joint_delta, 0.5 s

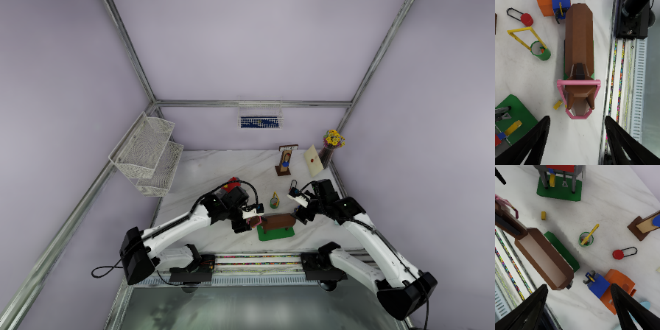R joints 22 52 52 -58 -14 -32, 197 -180 191, 38 41 -83, 83 -55 11, 85. L joints -52 70 57 -49 14 27, 147 49 168, 8 -51 -86, -99 -13 -2, 76. Camera -125 63 892, 63 -2 -77, -1 -100 1

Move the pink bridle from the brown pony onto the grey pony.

R500500500500500500501 L496506491512498496501
